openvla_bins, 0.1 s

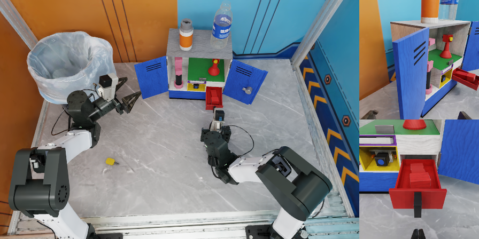R 133 -2 872, 7 -74 67, 100 6 -3, 0. L -167 -113 795, 75 -59 31, 66 66 -35, 76. Camera 860, 0 -47 -88

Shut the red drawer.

128 126 129 128 128 128 0 128 128 128 128 128 128 208
